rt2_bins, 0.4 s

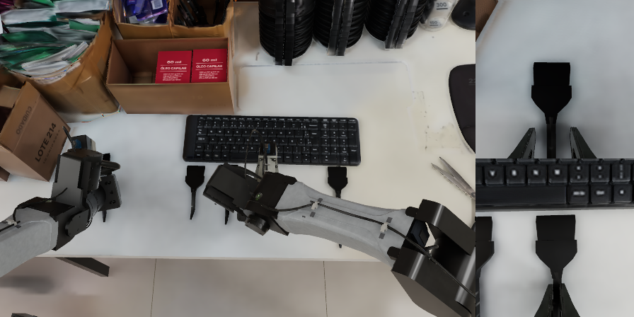R 284 -1 14, 41 -4 -91, -5 -100 2, 8. L 317 340 14, 54 11 -83, 18 -98 -1, 35. Camera 14 3 864, 39 6 -92, 1 -100 -6

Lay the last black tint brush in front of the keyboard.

0 129 132 127 132 128 126 255 127 128 127 128 129 129 155
